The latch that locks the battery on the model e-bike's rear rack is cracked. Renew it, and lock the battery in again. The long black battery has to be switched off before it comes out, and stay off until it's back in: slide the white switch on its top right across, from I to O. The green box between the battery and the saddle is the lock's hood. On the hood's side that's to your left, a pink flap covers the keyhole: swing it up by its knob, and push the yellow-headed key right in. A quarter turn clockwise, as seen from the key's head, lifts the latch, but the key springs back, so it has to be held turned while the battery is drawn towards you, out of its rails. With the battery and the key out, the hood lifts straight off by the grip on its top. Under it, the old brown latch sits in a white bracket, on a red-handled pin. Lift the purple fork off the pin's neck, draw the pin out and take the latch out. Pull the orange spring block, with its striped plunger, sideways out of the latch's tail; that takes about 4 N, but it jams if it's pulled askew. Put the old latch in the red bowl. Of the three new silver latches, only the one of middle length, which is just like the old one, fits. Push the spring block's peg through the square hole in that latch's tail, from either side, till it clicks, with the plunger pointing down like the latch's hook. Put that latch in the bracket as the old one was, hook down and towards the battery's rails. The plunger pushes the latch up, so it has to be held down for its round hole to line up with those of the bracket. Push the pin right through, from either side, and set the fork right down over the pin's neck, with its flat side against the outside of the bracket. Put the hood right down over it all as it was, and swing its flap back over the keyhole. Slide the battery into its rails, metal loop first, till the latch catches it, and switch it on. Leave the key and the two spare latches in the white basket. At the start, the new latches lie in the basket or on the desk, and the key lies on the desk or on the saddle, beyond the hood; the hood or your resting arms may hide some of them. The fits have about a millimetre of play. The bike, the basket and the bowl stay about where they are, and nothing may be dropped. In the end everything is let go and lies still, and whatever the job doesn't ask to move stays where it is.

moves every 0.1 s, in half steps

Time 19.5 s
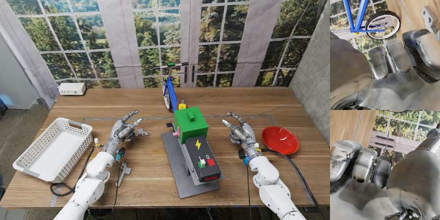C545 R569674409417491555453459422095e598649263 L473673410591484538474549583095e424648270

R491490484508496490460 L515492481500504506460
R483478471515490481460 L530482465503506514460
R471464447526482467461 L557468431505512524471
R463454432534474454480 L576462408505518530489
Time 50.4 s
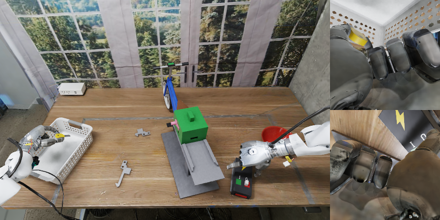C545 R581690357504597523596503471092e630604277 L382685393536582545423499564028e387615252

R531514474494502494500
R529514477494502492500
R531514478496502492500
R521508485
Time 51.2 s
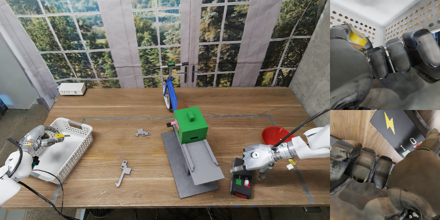C545 R584692354507598520596499471093e630605275 L382685393536582545423499564028e387615252

hold
hold
hold
hold
R520500501500512500460 L498518510496498502490
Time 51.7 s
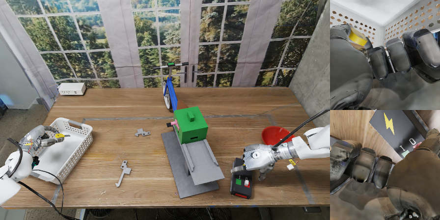C545 R585692354507598520595500469082e631604274 L382685394535582545423498564028e388615253

R540502502500524502460 L495534518494494502490
R582508500498544498473 L497556526494492502490
R610512497494558496493 L501570530494494502490
R636516490489562486500 L507562522
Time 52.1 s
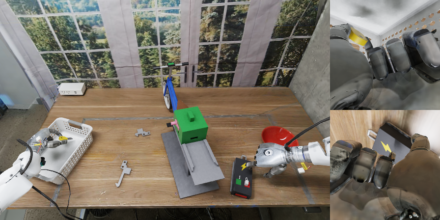C545 R600692355513598515581498441044e634601266 L381696398531585542421499561028e391621259

R641518485485562483500 L507544514
R639516483485558479500 L502520506500500500522
R637516481485552477500 L500508502500498500522
R635516478489544477500 L500498502500500500517
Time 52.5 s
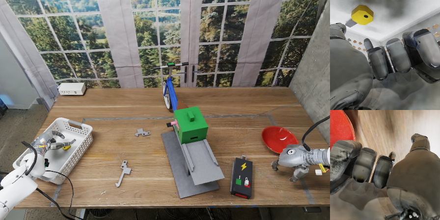C545 R626694353529596497551482416044e637595258 L381700398531585542420499560042e393624261

R633516480493540476500
R633516476499534476500 L498476498
R631516474503528478500 L494454494
R631518468511522481500 L492422490
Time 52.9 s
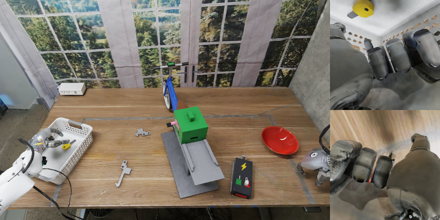C545 R652696350542590491528478407044e637596252 L381694398532585542420500560043e391620259

R631518468517518483500 L495406486500502502500
R626518462523512487500 L525418489500518506511
R624520458528506491500 L556442493500534510511
R596520459524502495500e496542454 L594458492497544514506e490474490
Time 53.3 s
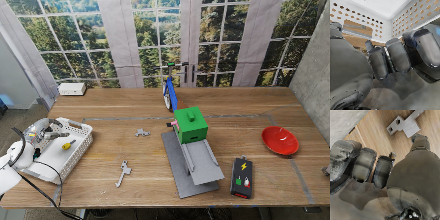C545 R676698346549587505522493403044e636597244 L388679397534586538431496572052e386610256

R572518466518502499500e494552462 L614458493495548518500e494482498
R529506487512504503500 L632450496495544518500
R512496501506504502500 L632450496495540522500
R502496504 L636448495495534522500e499488518
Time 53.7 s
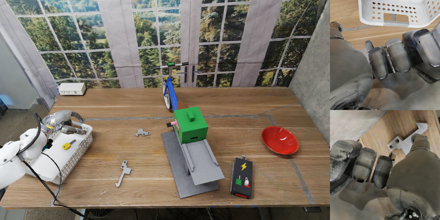C545 R682699343549587510521499402044e636603240 L413671395529593524455491589053e385605258

Re494528494 L636450493493530522500e505506524
Re492534492 L642446493495524516500
R496498506 L642442495497522514500
R500496504 L642444493495520512500
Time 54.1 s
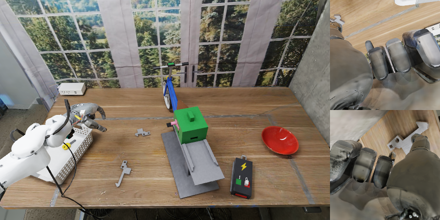C545 R682699343549587510520500402044e635607239 L438662393520597515471491595053e387607264

L644444493494516508500e529544561
R502504496e492528496 L646442493498514502500e537554564
R500504498e492530496 L652442489498512496500
R498498504 L646446487498508494500
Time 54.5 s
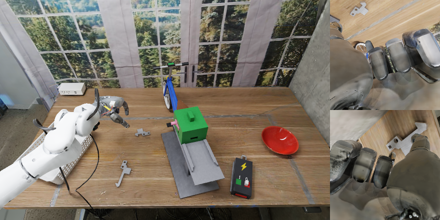C545 R682699343549587510521500402044e634609239 L464653391518598510479494597053e393615277

R502496502 L648444487498506490500
L647446485497506482500
R502502496 L647446483499504478500
Re494520500 L641446481503500472500
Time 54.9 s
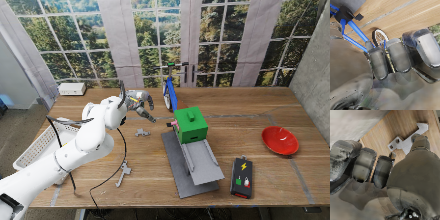C545 R683699342549586510521499402044e634610238 L491643388529595509479497598053e405622289

Re494522500 L643448477502500464500
R496498504 L635454476504498458500
L629456476506496454500
L601472477504496460500
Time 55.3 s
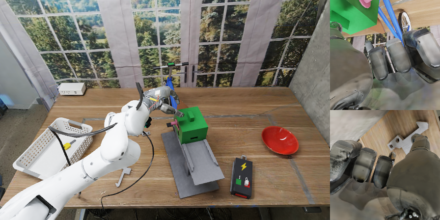C545 R682699343549587510521500402044e633612238 L516633385554583514476499597053e419632293

L573482480502498468500
L534492490501498484500
L514502493498500494500
Le508508496
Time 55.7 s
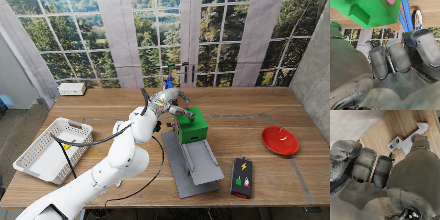C545 R682699343549587510520500402044e633612238 L522631383562577516475500597053e425638290

hold
hold
hold
hold
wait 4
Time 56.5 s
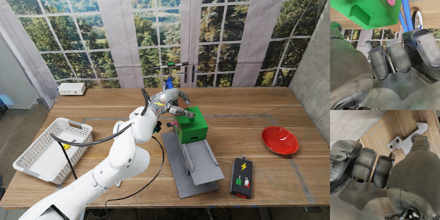C545 R682699343549587510521500402044e633613238 L522631383563576515475501597053e426639290

R496506502
R492510502
R492510502
R494510502
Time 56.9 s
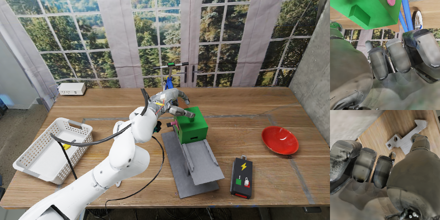C545 R681700343549587510521500402044e633613238 L522631383563576515475501597053e426639290

R492510504
R492508502
R492510502
R492512502
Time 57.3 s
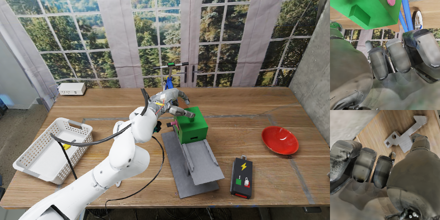C545 R679702344549587510521500402044e633614238 L522631383563576515475501597053e426639290

R494510502
R498510502
R502512502
R502512500
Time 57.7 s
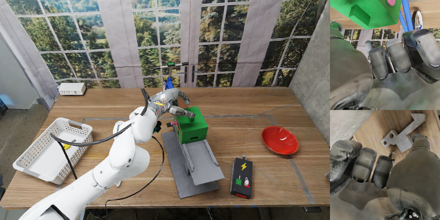C545 R679704344549587510521499402044e632615239 L522631383563576515475501597053e426639290

R504512500
R504514502
R504512502
R502512502
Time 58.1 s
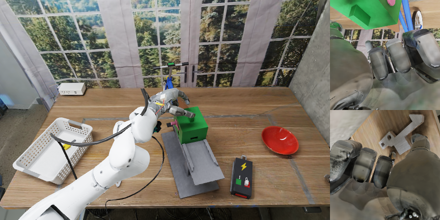C545 R679706344549587510521500402044e632616240 L522631383563576515475501597053e426639290

R502514500
R500500500
R500500500
hold
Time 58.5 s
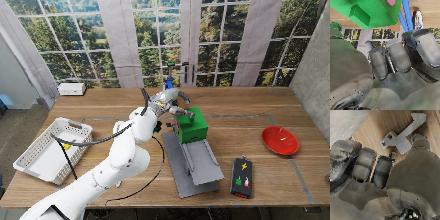C545 R679706345549587510521500402043e632616240 L522631383563576515475501597053e426639290

hold
hold
hold
R502502498500500500460
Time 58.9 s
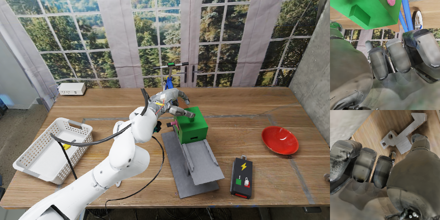C545 R679706345549587510521500402033e632616240 L522631383563576515475501597053e426639290

R500502498500500500460
R500500500502500500480
R500500500502500500480
R500500500500500500480
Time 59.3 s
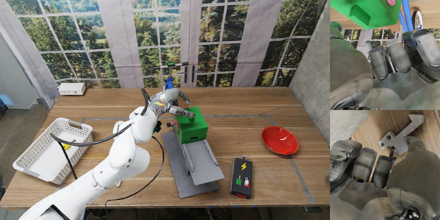C545 R679707345549587510521500402023e632616240 L522631383563576515475501597053e426639290

R500478500
R500456502
R502462504
R502482502
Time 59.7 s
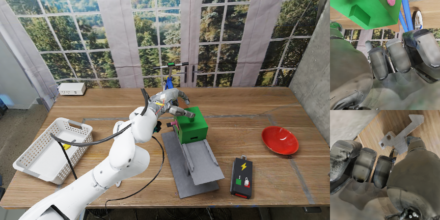C545 R680701345549587510521500402023e633614239 L522631383563576515475501597053e426639290

hold
hold
hold
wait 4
L502522502
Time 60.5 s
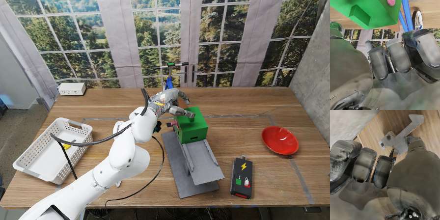C545 R679701345549587510521500402023e633614238 L522632383563576515475501597053e426639289

L506544504502500500500
L508560502
L510560500
L506536500
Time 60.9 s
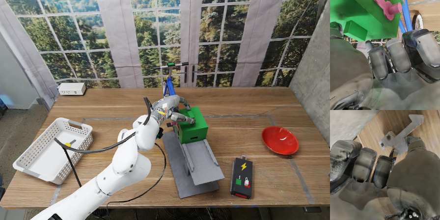C545 R679701345549587510521500402023e633614238 L524641384563576516475500597053e427643285

L504516498
L502502500500500500460
L500500500500500500460
L500500500500500502469
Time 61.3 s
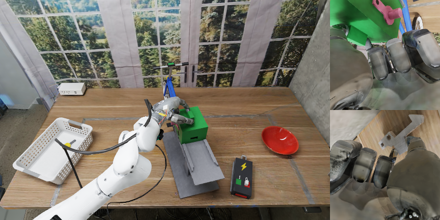C545 R679701345549587510521500402023e633614238 L524642384563576516475500597034e427643284

L500500500500500502469
L500500500500500500469
hold
hold
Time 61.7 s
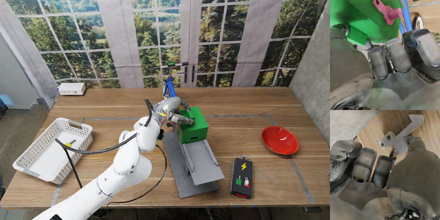C545 R679701345549587510521500402023e633614238 L524642384562576516475500597034e427643285

L500480500
L500462500
L502442502
L504432502
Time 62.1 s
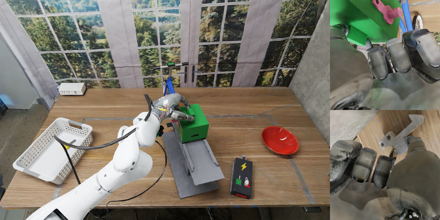C545 R679701345549587510521500402023e633614238 L524636384562577515475502597034e428641289

L500420504
L500408502
L488410507506504498490e504476532
L475418511506506496490e497488512
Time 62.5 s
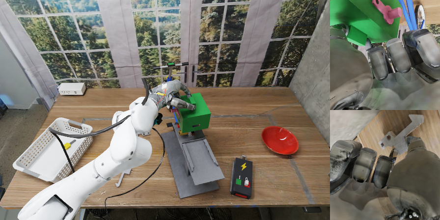C545 R679701345549587510521500402023e633614238 L523622384563576514477501597034e427636294

L431460519506510490490
Re496510500 L395492525505514486490
Re496510500 L354534539503508488490
L342552544503504488490
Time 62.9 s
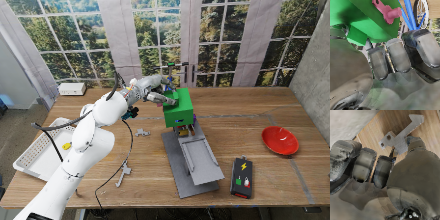C545 R679701344549587510521500402023e632615238 L506621387571570508490499599034e419640282

R502498502 L350574539502494492490
L360590535500486494490
R488486501502506504490 L381606524496482498490
R472472501504514510490 L393616521494476502490e483510433
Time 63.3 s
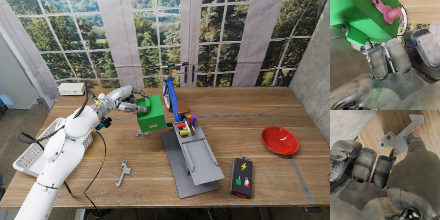C545 R678699345548587509517501402023e631617236 L481638394572568515481499598034e414643267

R432458501513530523490 L405622517494470506490
R402454501520544533490 L410624512494468508490
R378450498524546541490 L412624508494466508490
R370446496526542543490 L410620510494466508490
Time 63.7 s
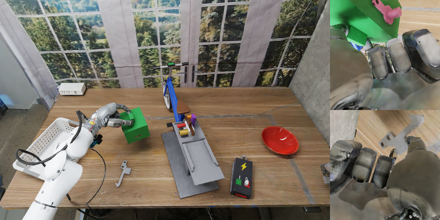C545 R658690346529595510487514402023e622628223 L462661397562573529459499591034e414646257

R370444498528534543490 L408612510494468508490
R368444498530528543490 L404604511494470506490
R370446496530520541490e401562449 L430594507494480504490
R368446496528512541490e402550455 L456586504496488502490
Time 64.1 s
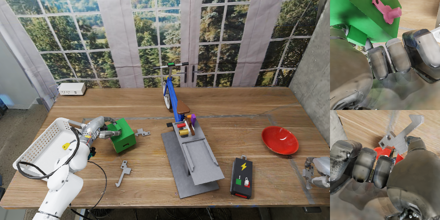C545 R632678346503596527464526410023e605641211 L446680399554576536444500583034e416648253

R370446496526504541490 L484562503
R370446496524498541490 L496544500
R372446496522490541490 L502520500500500500525
R372446496520484541490 L502504502502500500525
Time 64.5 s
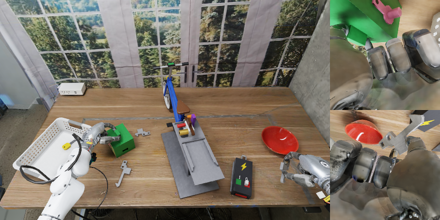C545 R606667346474587541459529413023e592646206 L445688399553577536443501582042e417648253

R372448496516478541490 L502498502502500500520
R372448496512474541490 Le492496502
R372448498508470542490 L502474502e488492503
R372444500504470544490 L500450500
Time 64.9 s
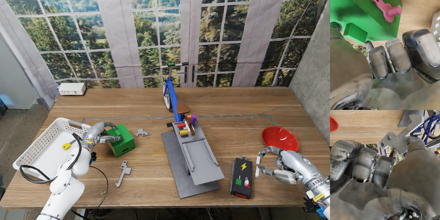C545 R580656345442571539467524409023e589647207 L445686399553577536443501582053e416648252

R372446502500470546490 L518428489508508494500
R372446502496470548490 L529426477515512487500
R370444502492472552490 L556436449523524477500
R370444502490474553490 L577440430528534467500
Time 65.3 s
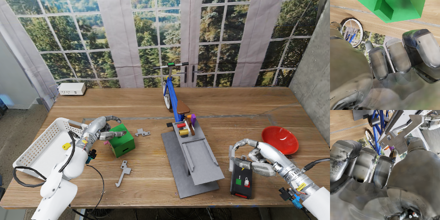C545 R555645345414546523480510403023e587651213 L455670393567564537455496589053e414647247

R366442502489478555490 L586448418520540461500
R366442502485482557490e457518522 L582450418510542461500
R368444502485488555490e446514511 L586442422504540462500
R372448502484494549490 L588440424498538462500
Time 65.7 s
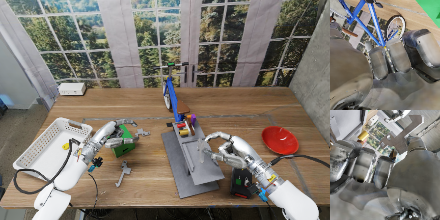C545 R530635346401513511488494401023e578654217 L473658377590539518481499598053e415647243

R396466501489496531490 L596440421492536460500
R420482500497498514490 L598440421488534459500
R460494502 L598438421488526459500
R484494499 L596440421488520459500
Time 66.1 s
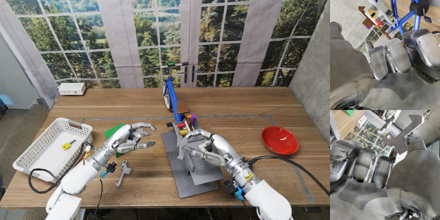C545 R517632346400503509491489401023e571655217 L492645362599512496503508600053e418649241

L577454436490514464500
L558468453493508474500e519506475
L529484477495502486500e505500486
L512494489
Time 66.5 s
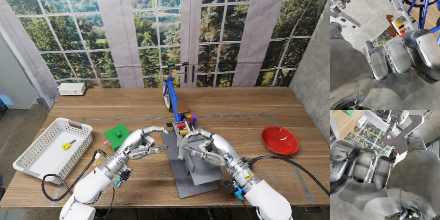C545 R517631346400503509491489401023e571655217 L501640354600497491509511599053e422651236

hold
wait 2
L522498495
L545496488498498502500
L557494485
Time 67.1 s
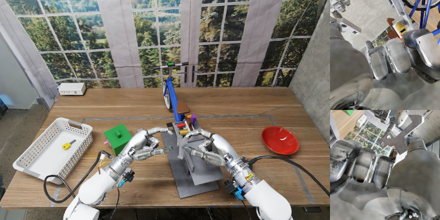C545 R517631346400503509490490401023e571655217 L507640353600498492508512599053e423651236

L553492487
L532496494
L512496499
L502496504500498498460
